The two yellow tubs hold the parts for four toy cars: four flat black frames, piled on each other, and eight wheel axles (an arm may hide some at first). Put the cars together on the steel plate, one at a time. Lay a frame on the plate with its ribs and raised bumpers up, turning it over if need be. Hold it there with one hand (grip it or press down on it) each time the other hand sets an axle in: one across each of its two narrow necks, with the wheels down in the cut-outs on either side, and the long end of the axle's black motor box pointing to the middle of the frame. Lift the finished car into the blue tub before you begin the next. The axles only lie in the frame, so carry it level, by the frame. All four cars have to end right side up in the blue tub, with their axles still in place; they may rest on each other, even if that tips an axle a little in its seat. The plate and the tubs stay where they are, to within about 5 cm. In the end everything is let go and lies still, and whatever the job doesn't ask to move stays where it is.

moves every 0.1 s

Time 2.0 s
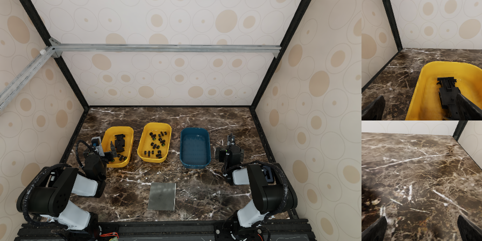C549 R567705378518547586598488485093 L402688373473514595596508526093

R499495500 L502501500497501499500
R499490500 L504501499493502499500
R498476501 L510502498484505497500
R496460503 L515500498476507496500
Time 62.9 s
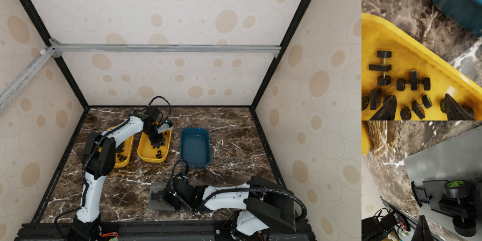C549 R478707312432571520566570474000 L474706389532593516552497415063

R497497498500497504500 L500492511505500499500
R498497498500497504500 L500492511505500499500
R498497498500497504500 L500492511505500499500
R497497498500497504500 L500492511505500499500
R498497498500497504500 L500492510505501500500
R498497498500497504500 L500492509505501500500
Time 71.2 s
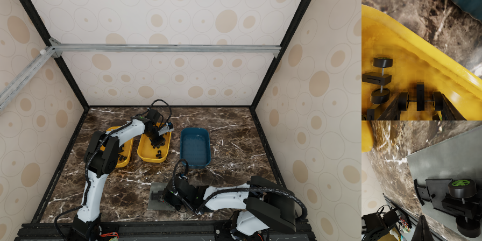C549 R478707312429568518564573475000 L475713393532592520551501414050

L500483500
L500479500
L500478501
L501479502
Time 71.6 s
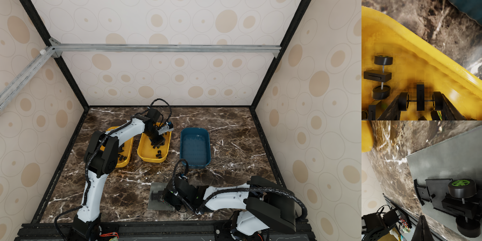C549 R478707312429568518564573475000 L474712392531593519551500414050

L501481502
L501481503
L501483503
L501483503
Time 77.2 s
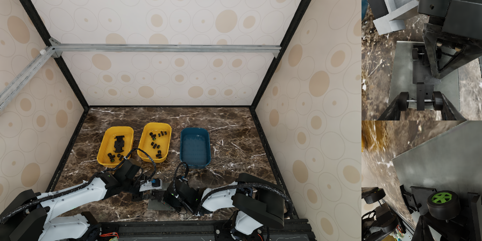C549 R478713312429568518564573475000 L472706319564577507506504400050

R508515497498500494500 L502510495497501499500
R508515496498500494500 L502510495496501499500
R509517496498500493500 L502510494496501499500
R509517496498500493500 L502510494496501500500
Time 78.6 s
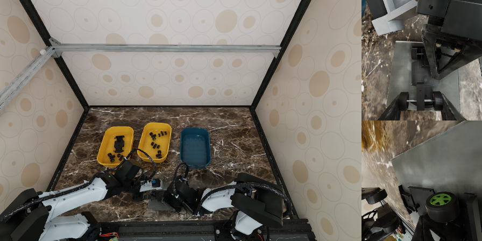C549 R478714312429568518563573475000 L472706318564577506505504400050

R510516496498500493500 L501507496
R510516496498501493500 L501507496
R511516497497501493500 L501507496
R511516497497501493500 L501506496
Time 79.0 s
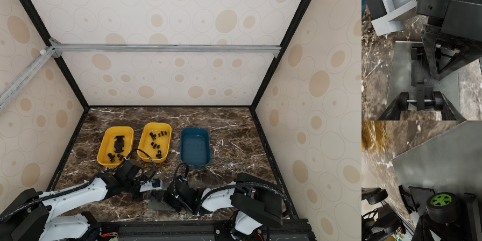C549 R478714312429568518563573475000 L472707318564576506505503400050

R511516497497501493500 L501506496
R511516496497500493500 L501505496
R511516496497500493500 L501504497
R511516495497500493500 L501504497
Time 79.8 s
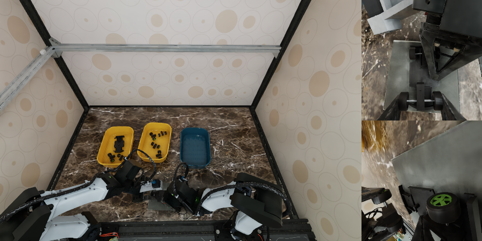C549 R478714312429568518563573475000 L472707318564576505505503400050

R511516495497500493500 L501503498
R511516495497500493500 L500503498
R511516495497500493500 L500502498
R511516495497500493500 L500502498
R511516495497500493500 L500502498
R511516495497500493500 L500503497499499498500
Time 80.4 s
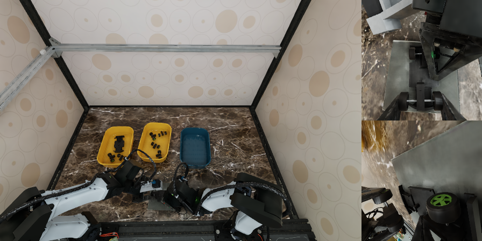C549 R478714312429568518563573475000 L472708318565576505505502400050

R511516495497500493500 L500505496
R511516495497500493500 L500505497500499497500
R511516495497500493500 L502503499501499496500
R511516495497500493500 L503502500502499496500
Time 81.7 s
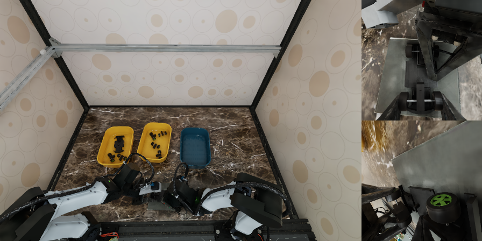C549 R478714312429568518563573475000 L472710317567574506507502400050

R511516495497500493500
R511516495497500493500
R511516495497500493500 L500500500500500500514
R511516495497500493500 L500500500500500500513
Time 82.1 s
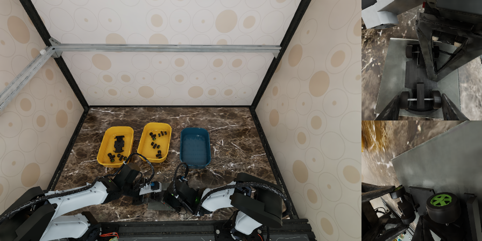C549 R478714312429568518563573475000 L472710317567574506507502400058

R511516495497500493500 L500500500500500500509
R511516495497500493500
R511516495497500493500
R511516496497500493500
R511516496497500493500
R511516495497500493500
R511516495497500493500 L500499500
R511516495497500493500 L500498500
R509513496498500494500 L500494500
R506509497499500496500 L500491499
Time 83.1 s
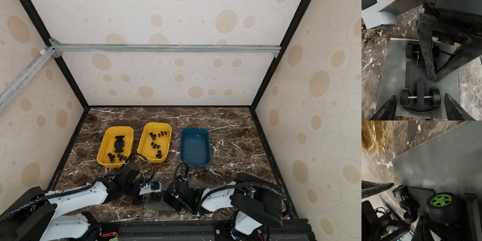C549 R478714312429568518563573475000 L472710317568573506507502400063

R504504498499500498500 L500484499
R501499500500500500500 L500477500
R499492501501500502500 L501469502
R496486501502500504500 L500465502
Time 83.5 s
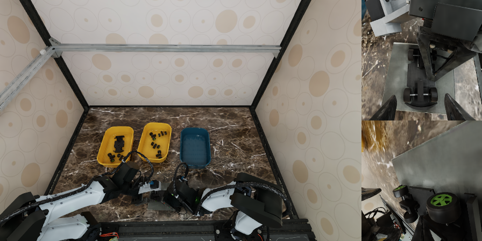C549 R478714312429568518563573475000 L472706317568573507507502400063

R495480502503500505500 L493467505499495502500
R494475503503500507500 L485470509497490504500
R494469504504500507500 L469478521494477506506
R493465504504500508500 L454483535493466509506
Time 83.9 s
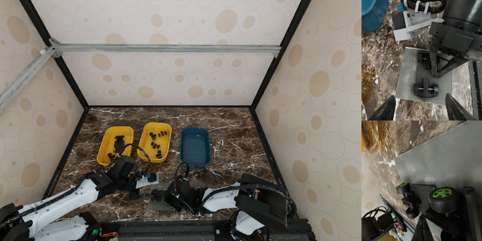C549 R479711312429568518563573475000 L469696321567573513518500402067

R494462503506498506514 L440489546491456511509
R495460504508496504506 L434492552490450512506
R494463505514488498505 L433493552490450511508
R493465507520481493500 L434494550490451511505
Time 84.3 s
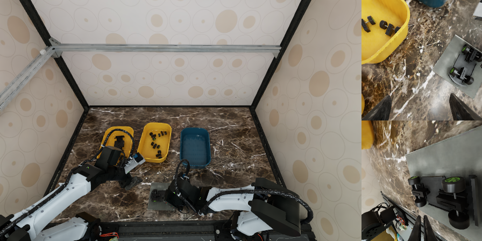C549 R480706311429568518565573479005 L453694335552579532557495418076

R494473507526473487512 L432495550490451510508
R496480506529467483509 L430495551490450510506
R498485505531460480515 L429494552492451510509
R498489506531456478510 L430494551493453509506
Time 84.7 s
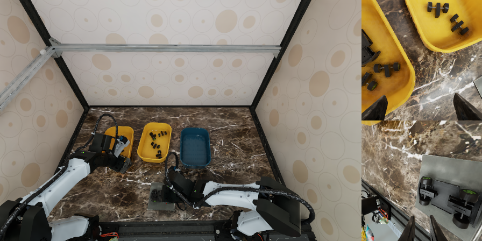C549 R479702313438577515578559521023 L431693353524587542592494460088

R500493505530452477515 L440496541495460508505
R501494504529449477510 L449498531496467507500
R502494503526449479515 L464500518497477506500
R502493504523449481510 L473501512499484506500
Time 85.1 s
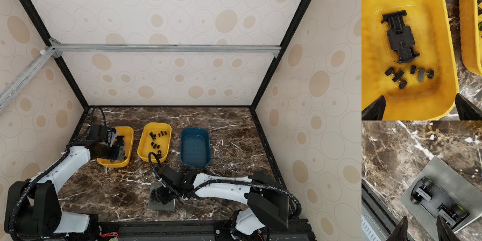C549 R480702314452588509568530567042 L420695362509590543599495489091

R502493504521447481515 L481499507500490505500
R502493505519445482510 L486495505501494505500
R502495504516447484513 L488494505501495504500
R503497503513450485508 L489494505501496504500
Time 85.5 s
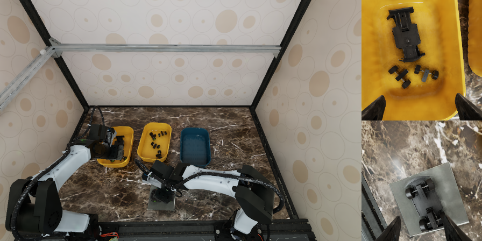C549 R480703316467594503530508595059 L418696363507591542600496493091

R504500502510460489507 L489494505501496504500
R502501502507469492500 L489493505501497504500
R501501502505480496500 L489493505502497504500
R497499503503488499500 L489493505502497504500
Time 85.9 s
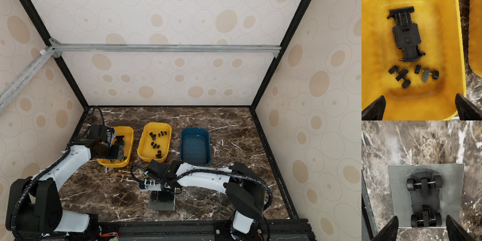C549 R482705316477597500504501600063 L418696363506591542600496493091

R495495503502494502500 L490493505502497504500
R493493503502496503500 L490493505502497504500
R493492504502498503500 L490493505502497504500
R493492504501498503500 L490493505502497504500
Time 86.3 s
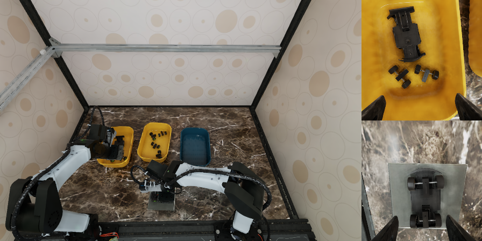C549 R483706316478598499499500600063 L418696363506591542600496493091

R493492504501499503500 L490493505502497504500
R493492503501499503500 L491493505502497504500
R493492503501499503500 L493494504501498503500
R493492503501499503500 L496497501
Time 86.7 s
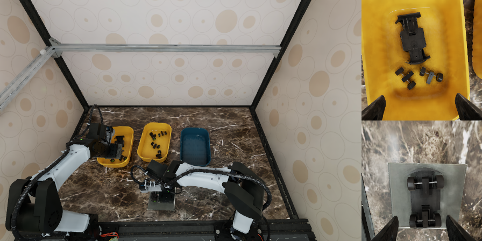C549 R483706316478598499499500600063 L416694364503590544600499495091

R493492503501499503500 L498499500
R493492503501499503500 L498500499
R493492503501499503500
R494493503501499503500
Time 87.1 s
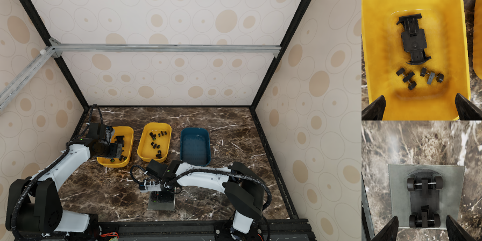C549 R482706316477597500499500600063 L416694364502590544600500496091

R495494502 L499500499
R497497501 L499500498
R497497501 L499501498
R498497501 L499502497
R498497501 L499502497
R497497501 L499502498
R497497500 L499502497
R497497500 L499502497
R498497500 L499502498
R498497500 L499502497
R497497500 L499502497
R498497500 L499502497
R497497500 L499502497
R497499500 L499503503
R497501501 L499504508497499500500
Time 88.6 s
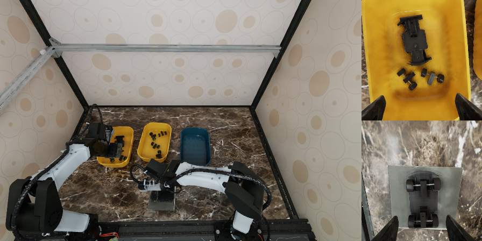C549 R482705316477597500498499600063 L415694365502590544600500496091

R496506501 L498508525495497500500
R495512502 L497510538493495500500
R495517502 L495513551491493499495
R496521501 L495516556490491499495
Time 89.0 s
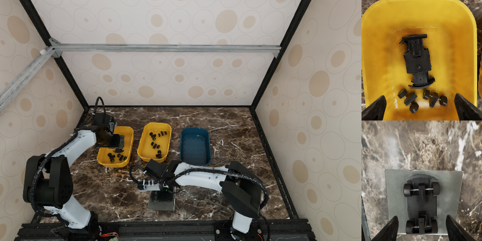C549 R480707317476597500498499600063 L415697380500593538600499500088

R498523500 L494517554489491499493
R499524500 L495518548489491500493
R499521500 L496519533489492500493
R499519500 L497520521489494500493
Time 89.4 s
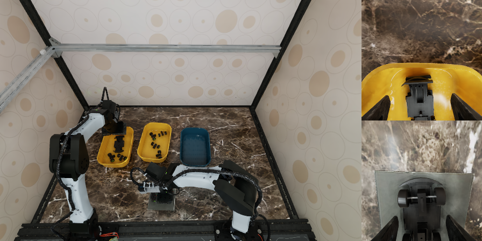C549 R480713317477597500498499600063 L413702400498595532600499508078

R499515500 L497521505491496500493
R499512499 L498521497492497500493
R500510499 L498521492494498500495
R501510498 L499520493495499500500
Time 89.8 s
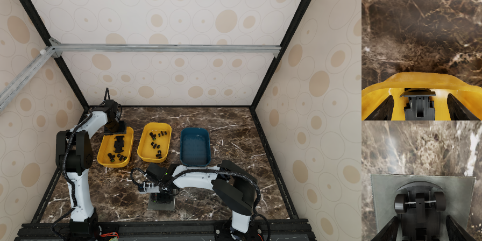C549 R479715317475597501498499600063 L413706402498596528599499511070

R502510498 L499518494496499500500
R502510498 L500517494497499500500
R503510498 L500515494
R503510498 L500514494497499500500
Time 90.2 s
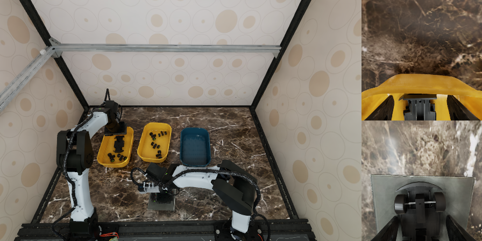C549 R479715317475597500498499600063 L413707402498596528599499511070

R503510498 L500512494497500500500
R503510498 L500512493497500500500
R503510498 L500512493497500500500
R503509498 L500512493497500500500
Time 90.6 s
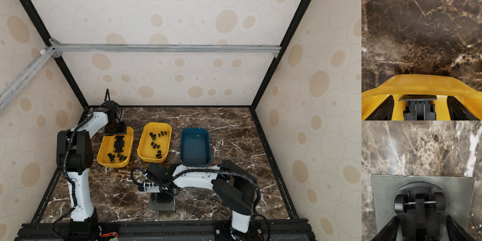C549 R479715317475597500498500600063 L413707402498596528599499511070

R503509498 L500512493497500500500
R503510499 L500511493497500500500
R503510499 L500510494497500500500
R503510499 L500507496
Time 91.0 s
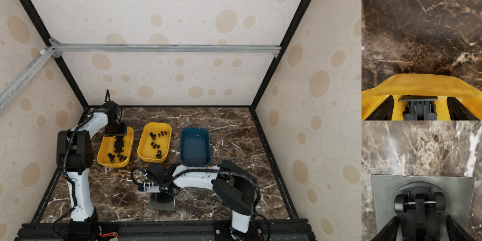C549 R479715317475597500498500600063 L413708401498596527599499511070

R503510499 L500507496
R503509499 L500507496
R503509499 L500508496
R503509499 L500507496
R503510499 L500507496
R503510498 L500506496
R503510498 L500506496
R503510498 L500506496
R503510499 L500506496
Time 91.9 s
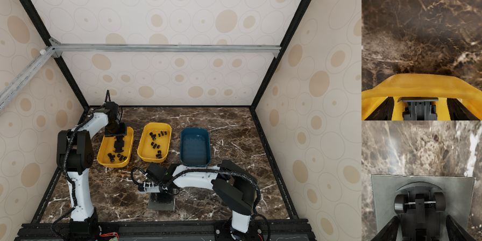C549 R479715317475597500498500600063 L413709401498596526599499511070

R503510499 L500505497
R503510499 L500504498
R503510499 L500502499
R503510499
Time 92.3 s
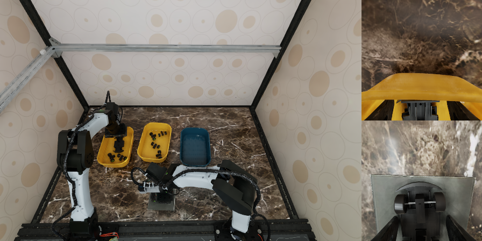C549 R479715317475597500498500600063 L413710400498597525599499511070

R503509499
R503509499500500499495
R503510499500500499495
R503510499501500499493
R504509499501500499493
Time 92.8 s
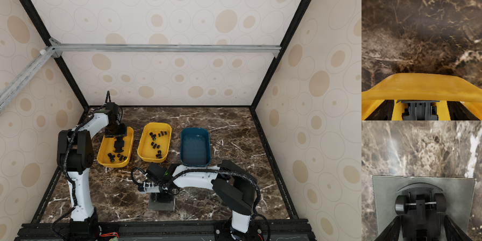C549 R479715317474596499498500600056 L413710400498597525599499511070

R504509499501500499493
R505509499500500498493
R506510499500500498493
R506509499500500497493
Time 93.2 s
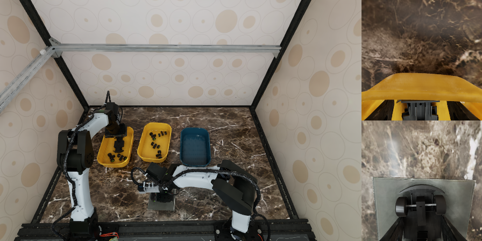C549 R478715317473596499498500600049 L413710400498597525599499511070

R506510498501500497493
R506510498501500497495
R506510499501500497495
R507510499500500497506
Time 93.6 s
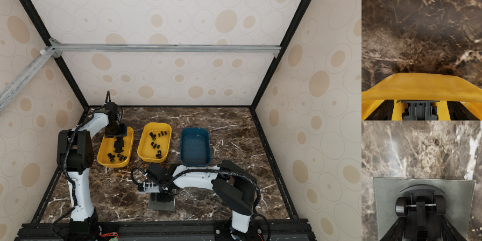C549 R478715317473596499498500600049 L413710400498597525599499511070

R507509499
R506509499
R506510499
R506507499
R506504499
R506493499
R507482499
R507468499
R504454499
R505444505
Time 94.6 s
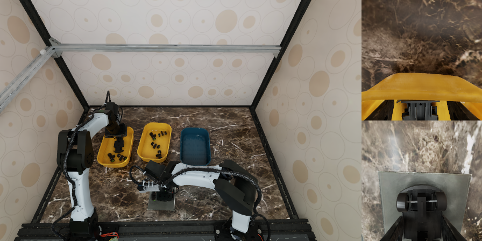C549 R480711317477597498498501600049 L413710400498597525599499511070

R508440509
R520451521
R529463530501501500500
R538476540
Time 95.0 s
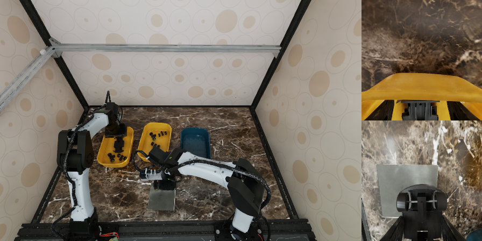C549 R484698327477597501501499600049 L413710400498597525599499511070

R540482545
R539483548500497502500
R536484549501496503500
R534487548500495502500
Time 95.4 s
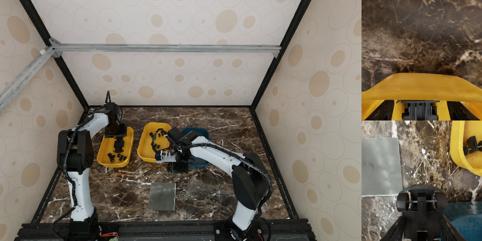C549 R498695345477597503505498600049 L413710400498597525599499511070

R533492547499495501500
R534495547498495501500
R535494546498495501500
R533494543498495501500
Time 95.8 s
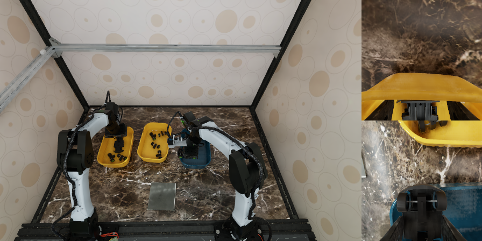C549 R510694365477597504506497600049 L413710400498597525599499511070

R530494539498495501500
R524498530497495502500
R521501524497496502500
R512502512497496502500
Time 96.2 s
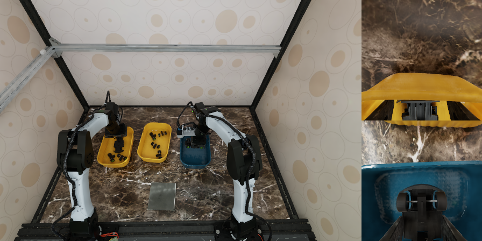C549 R520695378477597504506497600049 L413710400498597525599499511070

R505502504497497502500
R500499498497497502500
R496496496498497502500
R496495496498498502500
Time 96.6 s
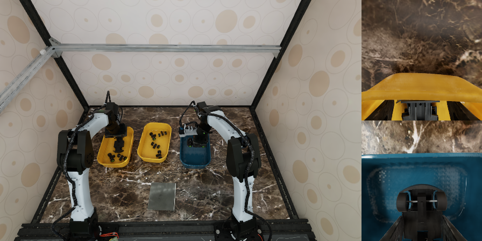C549 R522697380477597503504498600049 L413710400498597525599499511070

R496495495498499502500
R497495495498499502500
R497495495498499502500
R497495495498499502500
R496495495498500502500
R496495495498500502500
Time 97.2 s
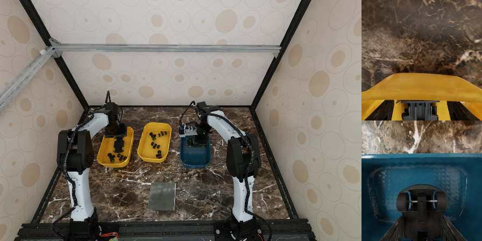C549 R522697380477597503503498600049 L413710400498597525599499511070

R497495496
R497495497
R497495497
R498496497
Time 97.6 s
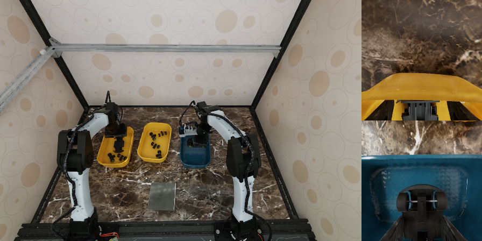C549 R521696379476597502503499600049 L413710400498597525599499511070

R498497497
R498497498
R498497498
R498497498
R498497498
R498497498
R498497498
R499497498
R499497499
R499497499
R499498499
R499498499
R499498499
R499501499
R499504499
R499511499
R499517499
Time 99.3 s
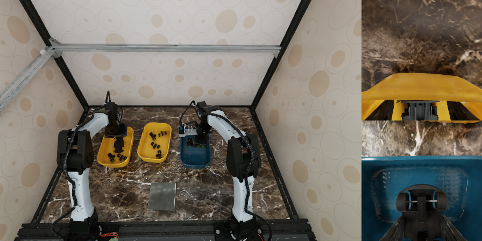C549 R521696379476597502503499600049 L413710400498597525599499511070

R499528498
R499534499
R498535500
R498534502
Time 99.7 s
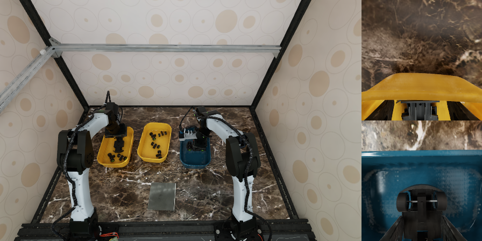C549 R521705378476597501503500600049 L413710400498597525599499511070

R498530502
R498527502
R499523501
R499520500
